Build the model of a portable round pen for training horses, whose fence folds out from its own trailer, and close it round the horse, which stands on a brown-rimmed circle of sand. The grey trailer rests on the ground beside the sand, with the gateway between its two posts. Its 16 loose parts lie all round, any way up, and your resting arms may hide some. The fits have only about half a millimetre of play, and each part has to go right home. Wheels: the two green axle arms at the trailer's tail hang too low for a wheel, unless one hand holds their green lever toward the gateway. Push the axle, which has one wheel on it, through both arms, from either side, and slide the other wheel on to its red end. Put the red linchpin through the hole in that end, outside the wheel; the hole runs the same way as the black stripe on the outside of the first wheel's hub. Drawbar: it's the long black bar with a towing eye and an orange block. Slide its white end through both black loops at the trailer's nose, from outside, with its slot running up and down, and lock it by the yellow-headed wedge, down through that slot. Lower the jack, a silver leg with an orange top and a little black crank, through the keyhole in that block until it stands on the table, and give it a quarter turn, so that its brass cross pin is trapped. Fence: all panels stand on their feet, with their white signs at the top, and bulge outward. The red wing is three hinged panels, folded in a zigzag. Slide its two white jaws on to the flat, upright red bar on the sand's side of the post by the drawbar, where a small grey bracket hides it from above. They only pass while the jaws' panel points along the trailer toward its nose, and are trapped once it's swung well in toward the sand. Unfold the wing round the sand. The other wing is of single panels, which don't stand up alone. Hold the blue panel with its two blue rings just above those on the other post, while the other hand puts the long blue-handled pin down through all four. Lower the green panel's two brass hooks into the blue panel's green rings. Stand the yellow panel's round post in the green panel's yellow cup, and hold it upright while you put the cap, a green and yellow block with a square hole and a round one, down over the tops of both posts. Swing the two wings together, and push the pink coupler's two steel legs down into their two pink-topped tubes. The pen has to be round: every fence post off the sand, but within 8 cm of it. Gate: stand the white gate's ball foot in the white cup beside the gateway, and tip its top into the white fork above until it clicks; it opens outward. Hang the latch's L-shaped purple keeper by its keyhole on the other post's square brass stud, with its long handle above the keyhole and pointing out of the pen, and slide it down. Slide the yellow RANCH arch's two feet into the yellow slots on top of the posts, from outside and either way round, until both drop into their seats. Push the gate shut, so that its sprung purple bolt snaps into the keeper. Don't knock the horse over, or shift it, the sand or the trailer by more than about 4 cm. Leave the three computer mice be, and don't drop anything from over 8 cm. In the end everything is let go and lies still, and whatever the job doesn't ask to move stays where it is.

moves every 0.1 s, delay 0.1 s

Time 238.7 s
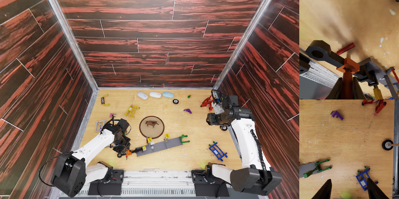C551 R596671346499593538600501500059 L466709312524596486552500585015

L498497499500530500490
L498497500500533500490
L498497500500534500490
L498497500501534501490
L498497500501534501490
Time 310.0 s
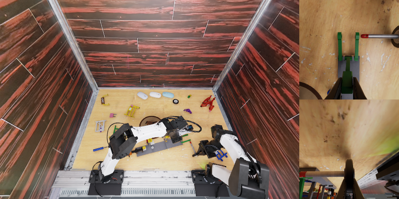C551 R579713309460591490524500403011 L550705334544589511525500403016

hold
R500500501
R500500502
R500500503
R500500504
R500500503
R500500503
R500499503
R500499503
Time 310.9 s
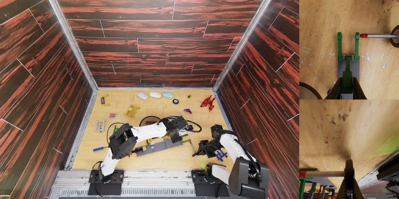C551 R579714309460591490524500403011 L550705334544589511525500403016

R500499502
R500499502
R500499503
R500498503
R501498503
R500499502
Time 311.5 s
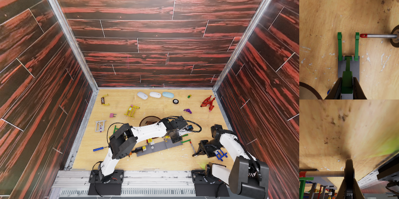C551 R579714309460591490523500403011 L550705334544589511525500403016

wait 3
R500500499500499501490
R499499499
R499500498
R499500498
R500500498
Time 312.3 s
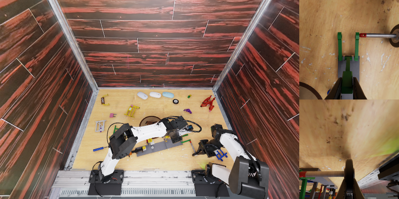C551 R579714310459591491523500403011 L550705334544589511525500403016

hold
hold
hold
hold
hold
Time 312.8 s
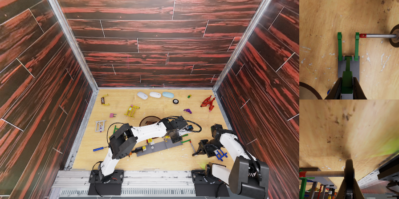C551 R579713310459591491525501403011 L550705334544589511525500403016

hold
R500500500
R499500501498500500490
R499500503
R499500504
R499499506
R499498508
R499498509
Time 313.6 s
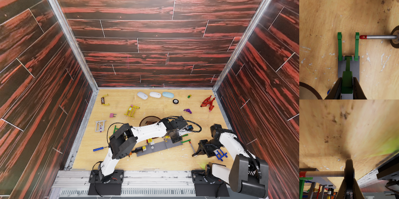C551 R579714309459590488525499403011 L550705334544589511525500403016

R498499511
R498499513
R498499515
R500500500500500500490
R500500500500500500490
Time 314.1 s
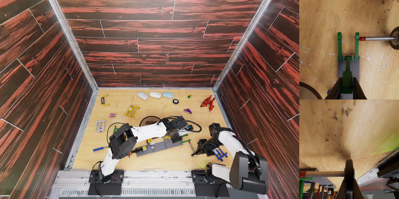C551 R578714310459590485526496403011 L550705334544589511525500403016

hold
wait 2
R501500499
R503500497502501500490
R504500495
R504501494503501499490
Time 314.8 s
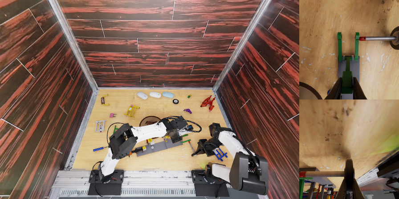C551 R578713310459590487526497403011 L550705334544589511525500403016

R503501494
R502501495501501500490
R502501496
R501502496
R500502497
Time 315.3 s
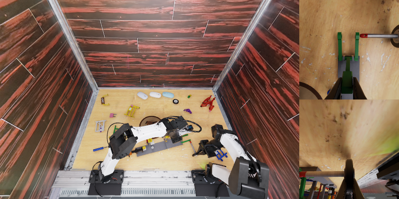C551 R579713309459591491524501403011 L550705334544589511525500403016

R500502497
R500501498
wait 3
R501500500
R501500501499499500490
R501500502
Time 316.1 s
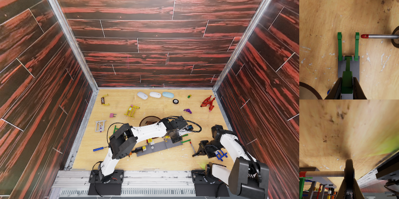C551 R579713309459591490524500403011 L550705334544589511525500403016

R501499504
R501499504
R501498505
R502498505
R502498505
